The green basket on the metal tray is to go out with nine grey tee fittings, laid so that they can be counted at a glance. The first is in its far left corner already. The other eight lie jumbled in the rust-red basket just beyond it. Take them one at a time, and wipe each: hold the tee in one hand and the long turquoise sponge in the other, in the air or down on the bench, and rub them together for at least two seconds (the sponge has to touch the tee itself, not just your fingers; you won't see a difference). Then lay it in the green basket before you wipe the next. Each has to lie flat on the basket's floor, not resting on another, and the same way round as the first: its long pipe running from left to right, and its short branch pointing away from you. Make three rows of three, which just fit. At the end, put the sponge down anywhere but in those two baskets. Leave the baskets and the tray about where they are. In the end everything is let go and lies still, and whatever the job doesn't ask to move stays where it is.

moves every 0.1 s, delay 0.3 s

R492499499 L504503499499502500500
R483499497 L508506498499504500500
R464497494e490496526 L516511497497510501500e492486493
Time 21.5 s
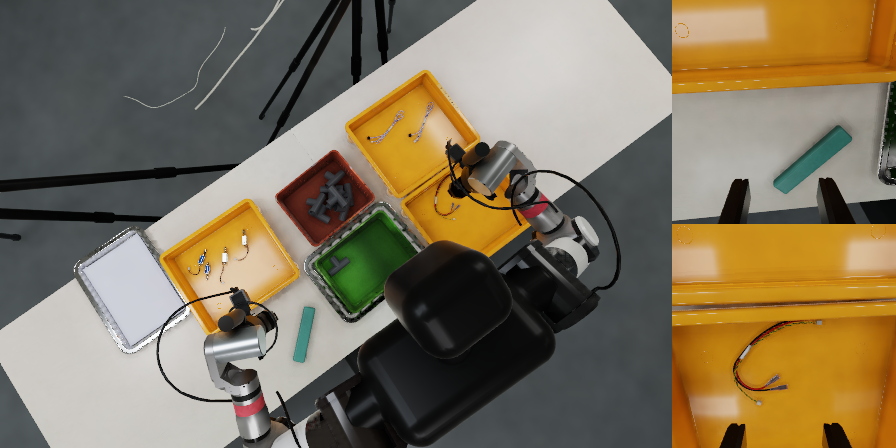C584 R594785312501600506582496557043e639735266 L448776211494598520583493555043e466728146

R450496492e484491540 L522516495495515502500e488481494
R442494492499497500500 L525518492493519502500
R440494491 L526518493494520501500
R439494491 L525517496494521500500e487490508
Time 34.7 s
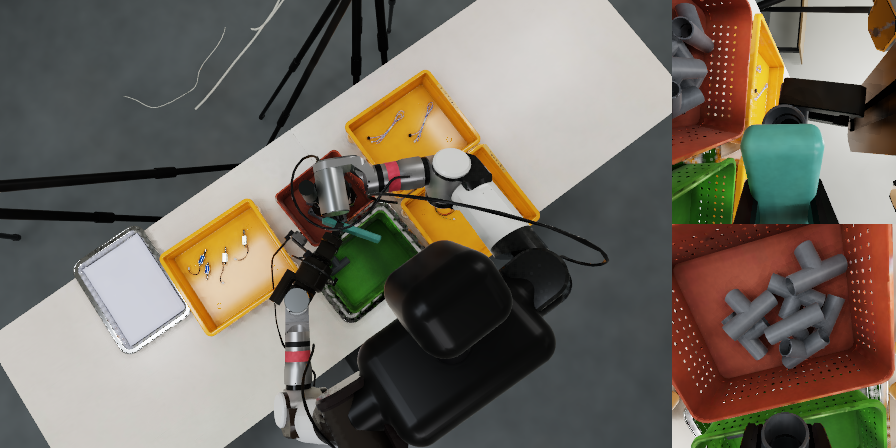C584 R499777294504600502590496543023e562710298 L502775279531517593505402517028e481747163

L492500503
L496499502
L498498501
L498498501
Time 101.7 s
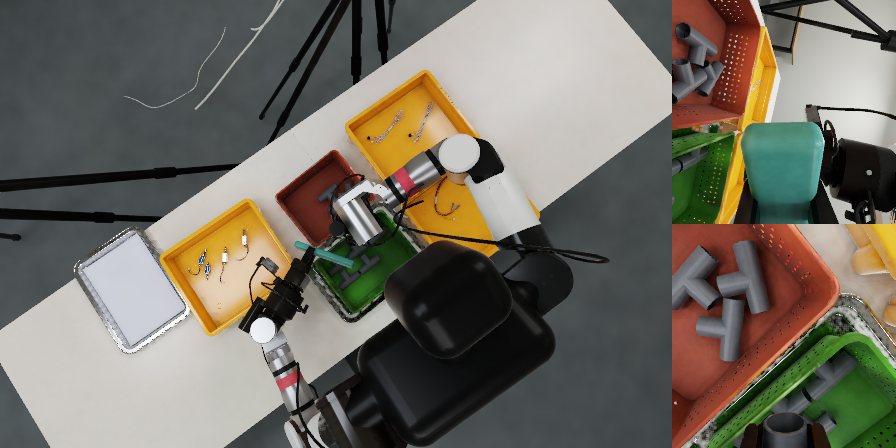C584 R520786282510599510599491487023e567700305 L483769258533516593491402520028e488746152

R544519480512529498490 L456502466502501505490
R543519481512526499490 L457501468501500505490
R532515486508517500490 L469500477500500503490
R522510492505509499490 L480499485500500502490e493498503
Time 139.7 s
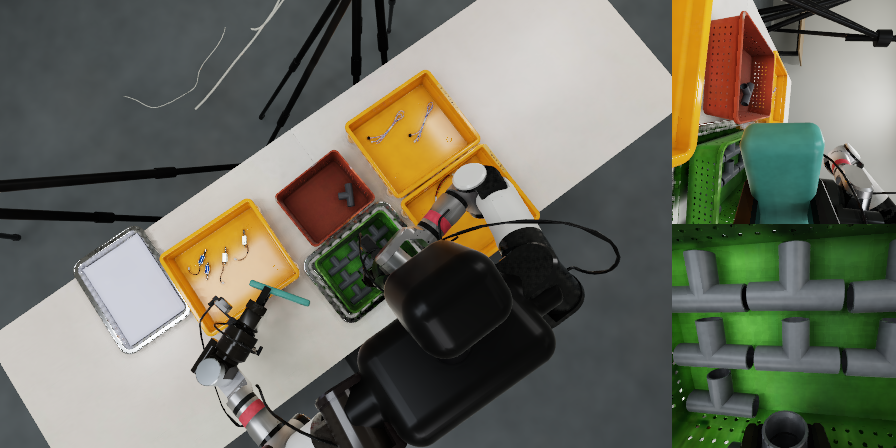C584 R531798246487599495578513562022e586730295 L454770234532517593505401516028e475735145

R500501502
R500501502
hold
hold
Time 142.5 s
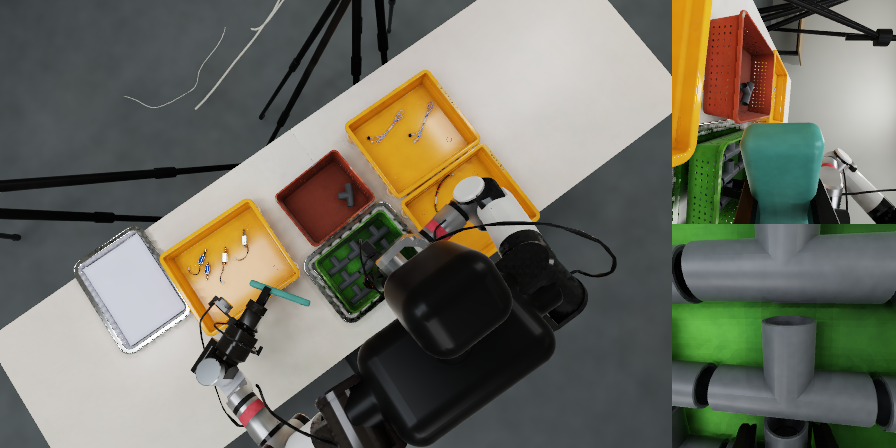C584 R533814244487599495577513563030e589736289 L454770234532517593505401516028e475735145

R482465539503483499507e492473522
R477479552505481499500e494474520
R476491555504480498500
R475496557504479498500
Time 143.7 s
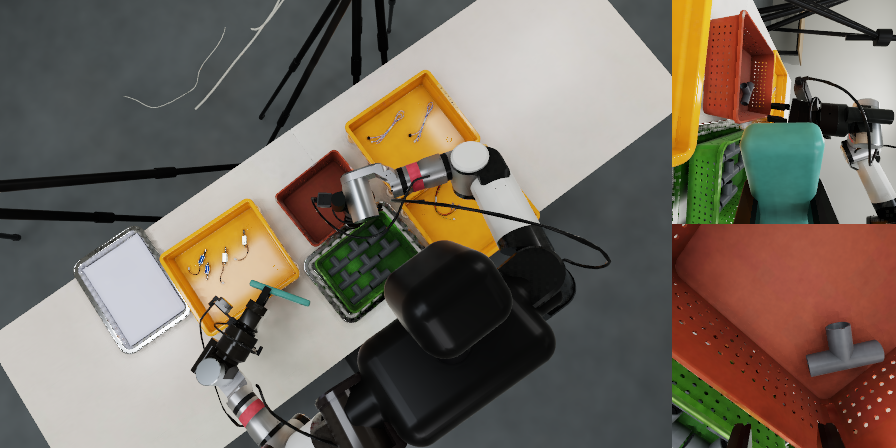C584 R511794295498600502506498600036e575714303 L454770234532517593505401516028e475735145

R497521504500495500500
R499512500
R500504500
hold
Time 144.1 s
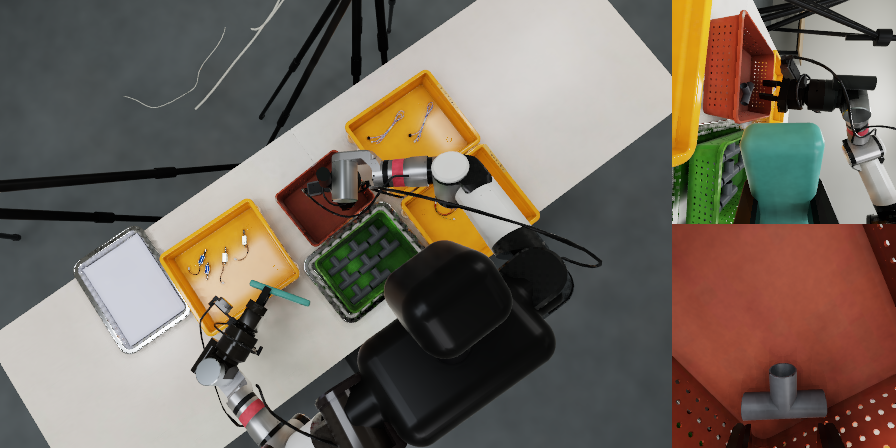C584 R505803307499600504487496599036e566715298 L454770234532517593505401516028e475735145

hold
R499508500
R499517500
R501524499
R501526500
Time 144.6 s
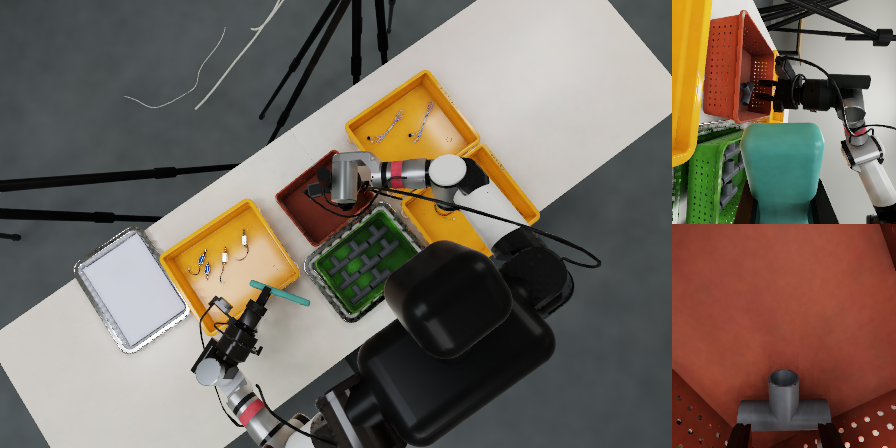C584 R505806307499600503485497599036e564716296 L454770234532517593505401516028e475735145

R501520500
R501513500
R500506500500500499464
R500502499500500499464
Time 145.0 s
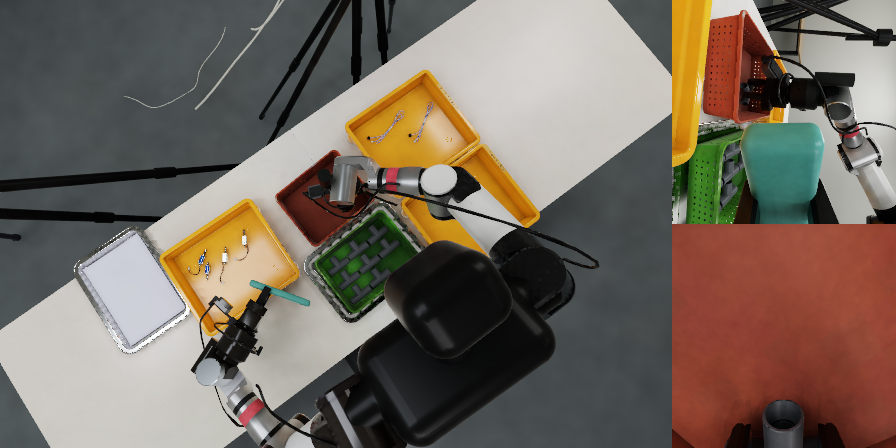C584 R505815307499600503485497599036e561720291 L454770234532517593505401516028e475735145

R499499499500500500478
R500499500500500500478
R501500501500500500479
R501500502
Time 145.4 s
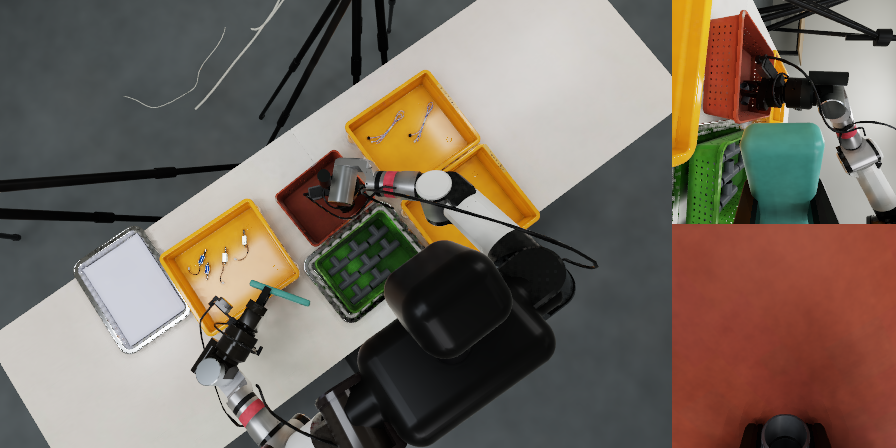C584 R505817307500600503485497599023e559721289 L454770234532517593505401516028e475735145

R501500502
hold
hold
hold
R501494501
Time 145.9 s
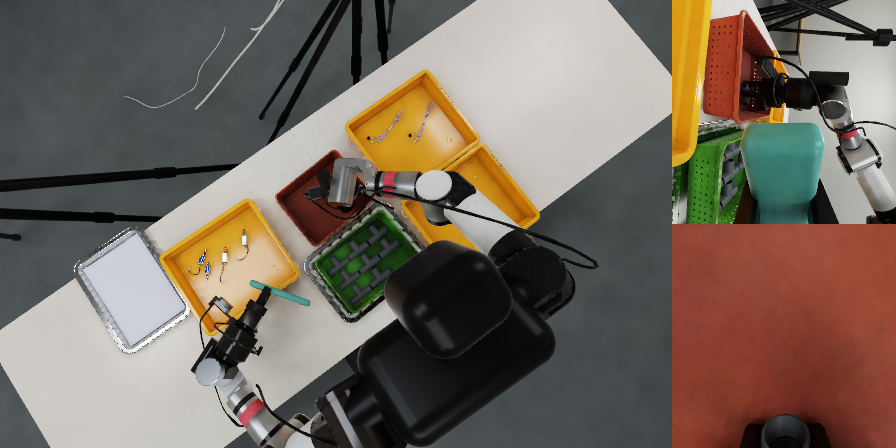C584 R505817307500600503485497599023e560721289 L454770234532517593505401516028e475735145

R501488501
R500474500500503500490
R499463499500506500490
R496461498500523501490 L507500504
R495464494500540501490 L514500509500499500490
R494469491500545501490 L530500519499496500490
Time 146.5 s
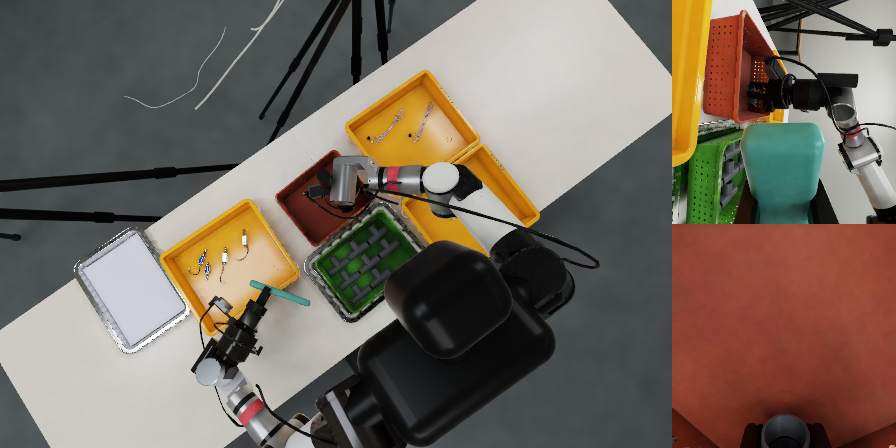C584 R506810306500600503489497599023e563718294 L454770234532517593505401516028e475736145

R494472491500546501490 L542501526499494500490
R494474490500546501490e501503499 L551500529500493500490
R493474490501546501490e500505497 L551500530500492500490
R492476485500545501490 L552499530501492500490
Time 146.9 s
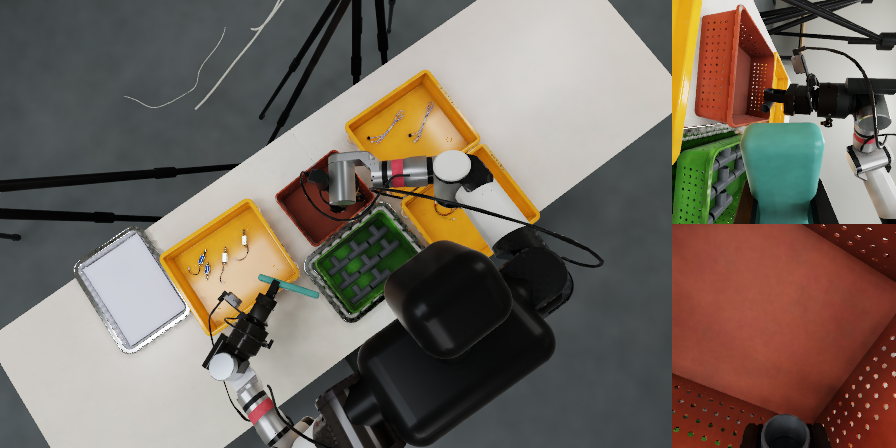C584 R504796303501600502547498588023e566714298 L462770239528518594505402517028e481737143

R492475485500544501490 L552499531501491500490e540512502
R492476486500538501490 L551499530501492499490e538512506
R492477487500531501490 L549497529502493499490
R494483491500521500490 L535498521501496499490
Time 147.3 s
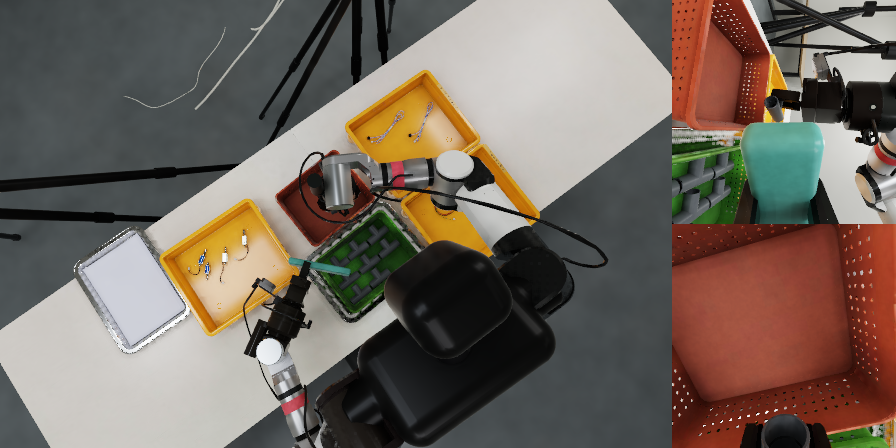C584 R502785299502600502593497536023e565714298 L483771252516519597504402519028e494741141

R495489494501512500490 L523498514501498499490
R497495497501505500490 L509499507
R498497498 L503497503
L499498501
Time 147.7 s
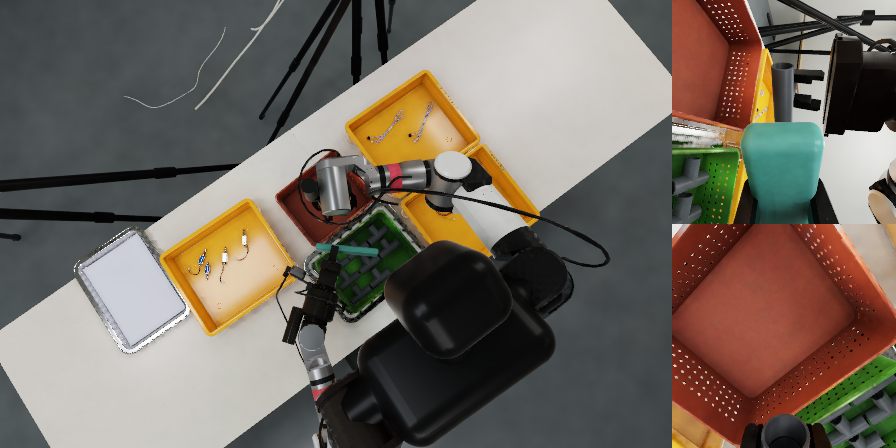C584 R500778295503600501600497495023e563714297 L500771262508518598501402518028e506745143

hold
hold
hold
hold
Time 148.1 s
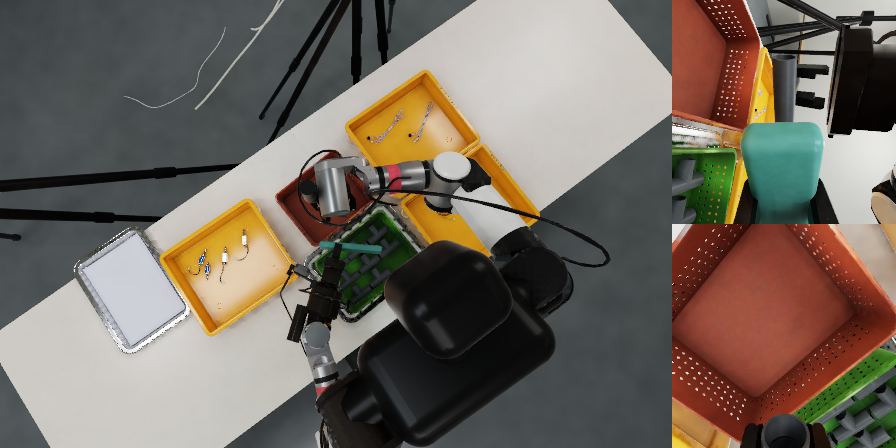C584 R499777294503600501600497493023e562713296 L502771264507517598501402517028e507746145

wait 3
L503503517
L507506535
L508506544
L505506545
L503504532e486508528
L502502519e485503516
L496502508
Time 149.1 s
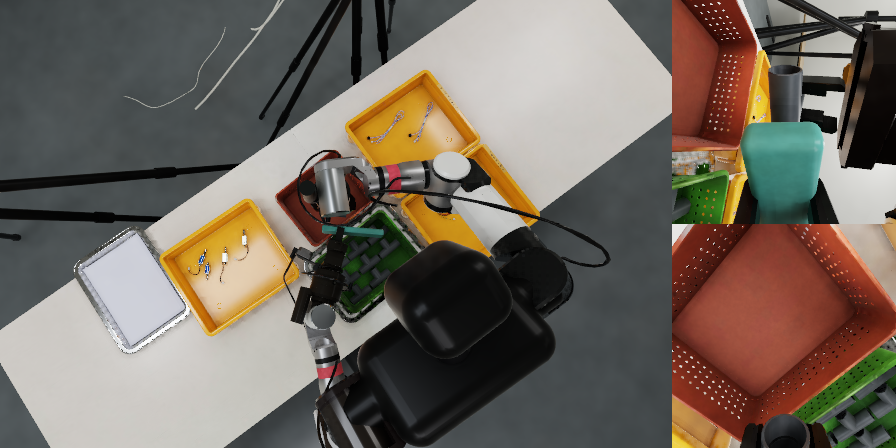C584 R499777294503600501600498493023e562713296 L503773277507518598501402518028e505751155

L490500504
L480500503
L473500503
R501501498 L476500502e483498503
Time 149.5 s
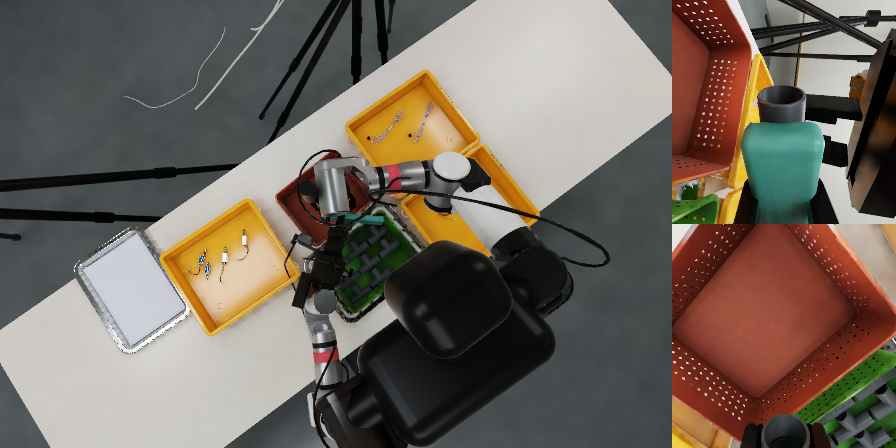C584 R499777294502600502600498493023e562713296 L503774285507517598501401517028e500752162

R501501498 L482501501e487498503
L496502500
L507502500
L519501499
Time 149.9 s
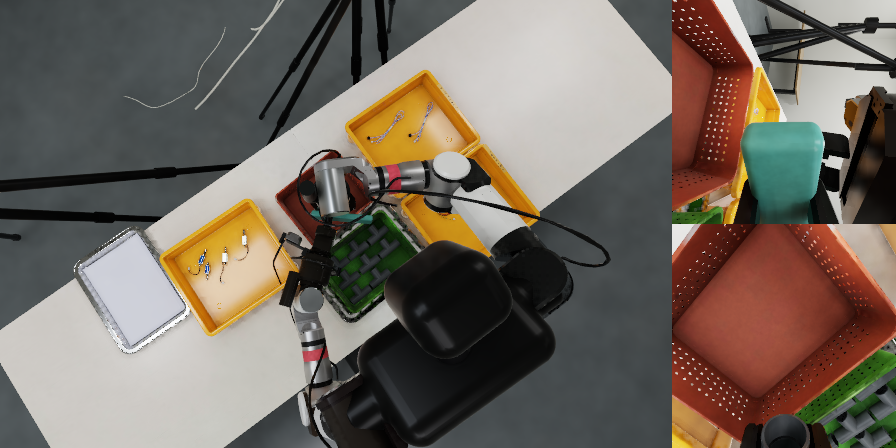C584 R499776294502600502600498493023e562713296 L495774285507517598501401517028e496752163

L527501498
L524500498
L519499499
L505498500
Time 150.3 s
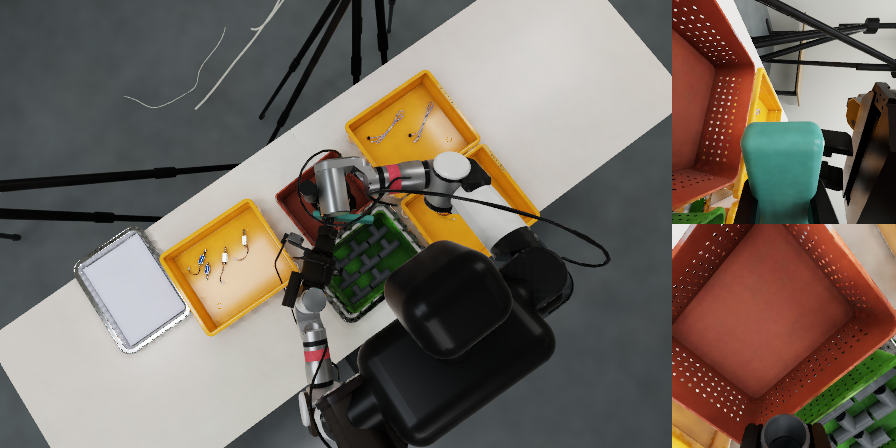C584 R499777294503600502600497493023e562713296 L498774285506517598502402517028e496752163

L495498501e489498500
L482498502e482497502
L474499502
L476500502
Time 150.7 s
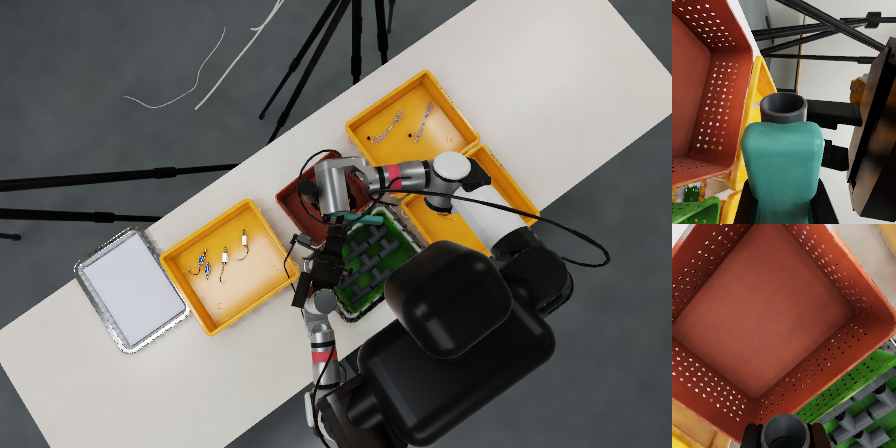C584 R499777294503600502600497493023e562713296 L503774285507517598501402517028e499752162

L483502502
L496502501
L505502500
L517501498
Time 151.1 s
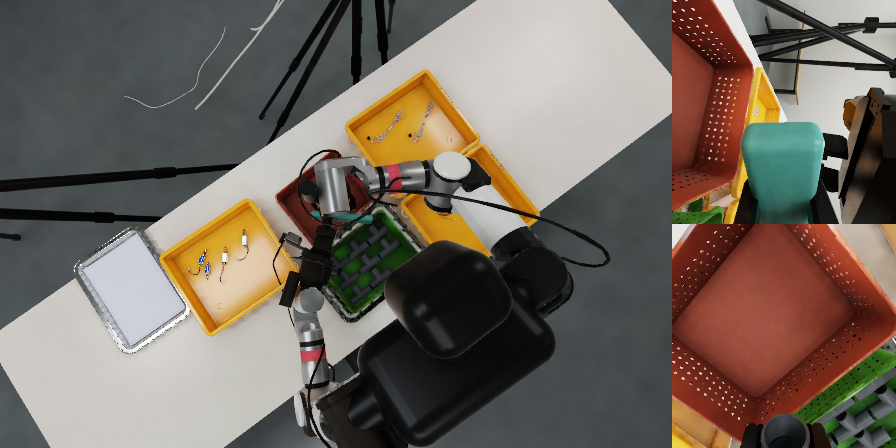C584 R499777294502600502600498493023e562713296 L495774285507517598501401517028e493751163

L527501498
L525499498
L519498499
L505498500
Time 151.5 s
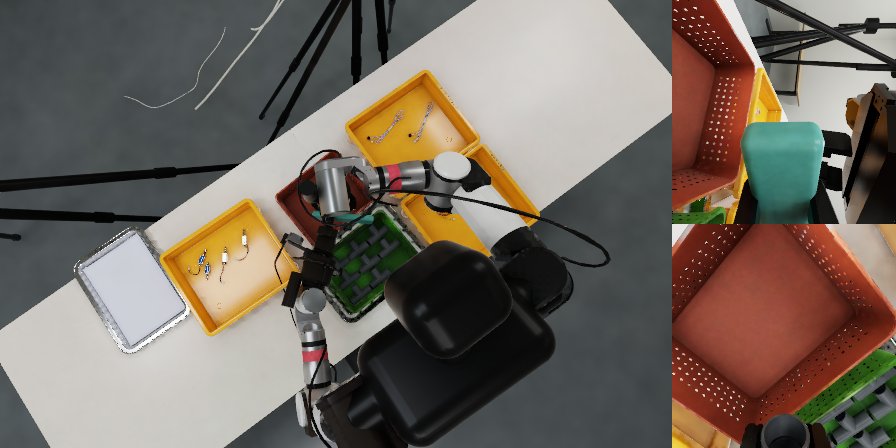C584 R500777294503600502600497493023e562713297 L498775285506517598502402517028e495752163

L494498501
L482499502
L473499503
L475500503
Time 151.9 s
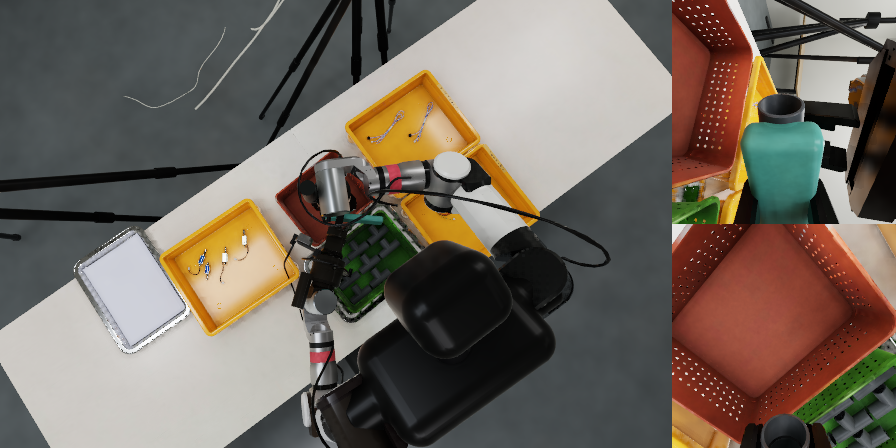C584 R500777294503600502600497493023e562713297 L503774285507517598501402517028e497752162

L483501502
L490501501
L495501500
L497500500
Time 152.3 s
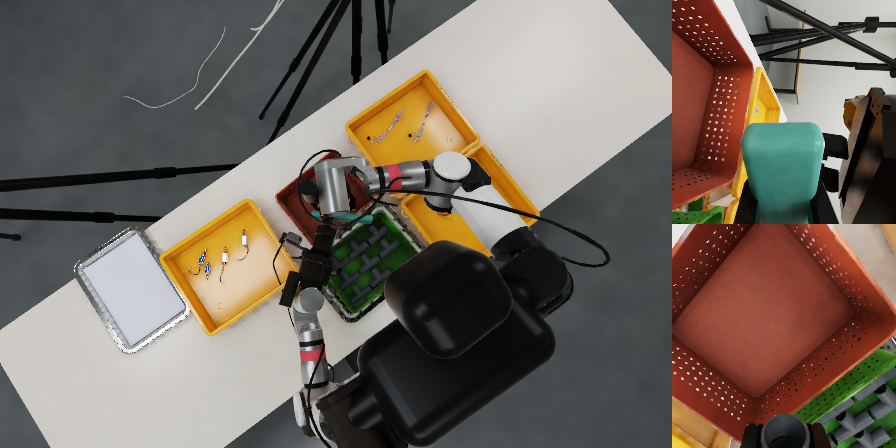C584 R499777294503600502600498493023e562713297 L495774285508517598501401517028e493751163

L498500500
hold
hold
hold
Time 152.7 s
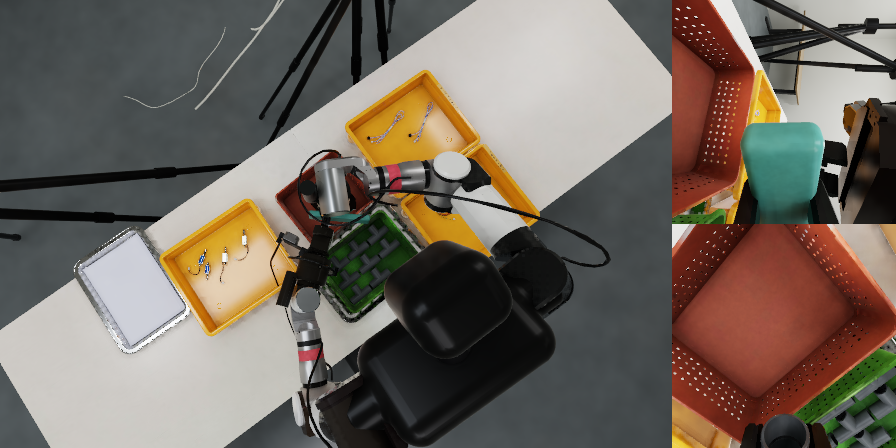C584 R499777294503600502600498493023e563713297 L494774285507517598501401517028e492751163

hold
L498499492
L497497484
R506503498500499500490 L495496465
R512506494501497500490 L493495450499500501490
R527512485501492499490e520503511 L488500447491503512490
R538517477502487498490e527504512 L485502450484505521490
R544521474502483497490 L483502456482508526490
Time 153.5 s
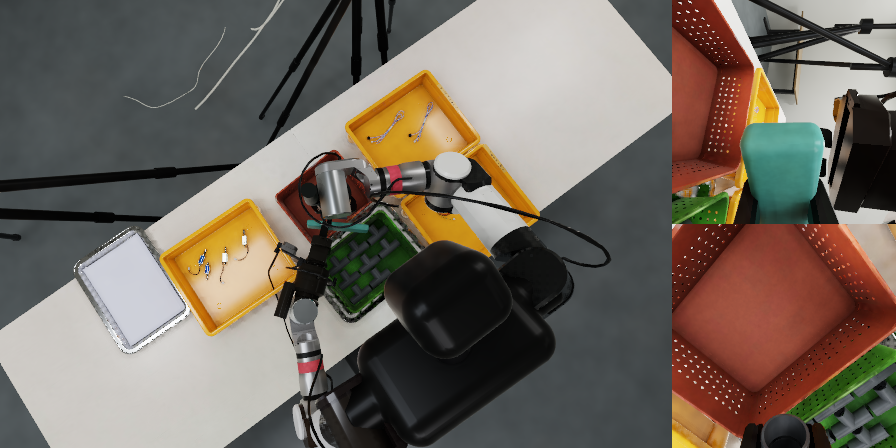C584 R500777292502600501600498495023e564714297 L492772276507517598501401517028e492748155

R543521473502480497490 L482505460481510526490
R544521472501479496490 L480506464481512525490
R544521471501479496490 L479506467481514524490
R544521472501480496490 L479506469480516523490
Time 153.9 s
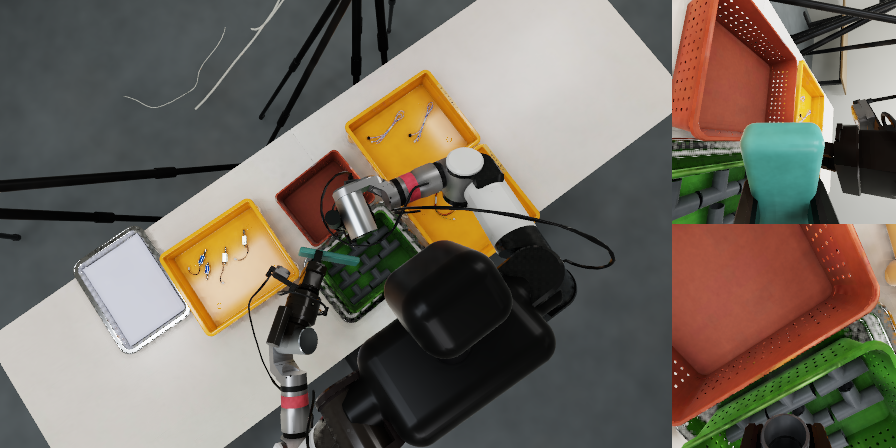C584 R515784281504600503599495516023e573717300 L486773256507541591531412537028e482735139

R544521472501480496490 L479506470480517522490e469476506
R543520473501482497490e513505500 L481507470481519521490e469476510
R542519472500484497490e511506499 L482508470480520519490
R530514481501490498490 L485511469479522517490
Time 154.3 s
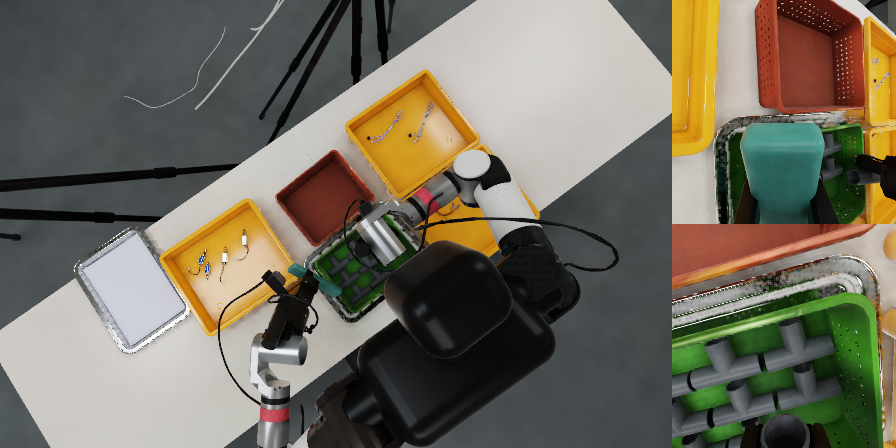C584 R533792268508600506588490546023e581722300 L478776242506568573566442548028e470724137

R519509488501495499490 L489513469480523515490
R508504496 L493518467480524513490
R503502500 L497521467479524512490
R500501502e495493504 L504525469479524509490
